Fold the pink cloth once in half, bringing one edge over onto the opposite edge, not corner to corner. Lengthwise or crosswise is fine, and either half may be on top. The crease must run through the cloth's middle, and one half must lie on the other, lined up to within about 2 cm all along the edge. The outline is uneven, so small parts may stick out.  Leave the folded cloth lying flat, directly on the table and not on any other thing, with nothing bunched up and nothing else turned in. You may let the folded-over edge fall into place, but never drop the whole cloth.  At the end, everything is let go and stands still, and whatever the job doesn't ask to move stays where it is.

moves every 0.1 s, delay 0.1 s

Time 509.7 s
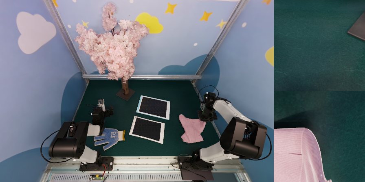C550 R627680326528596493594471484009 L438682359493539592600500508095

R503482503505503497500
R503482503505503497500
R503482503505503497500
R503482503505502497500
R503482504505502497500
R503482503505502497500
R503482504505502497500
R490478505503500493508
R477474505501498488500
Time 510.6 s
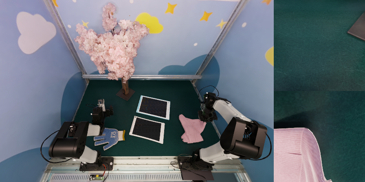C550 R627680326529595493594470483009 L438682359493539592600500508095

R465474507500496484500
R462475507500497482500
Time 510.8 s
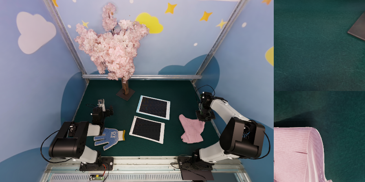C550 R620678327535593492593464491009 L438682359493539592600500508095

R465480505501499481500
R468485506502501480500
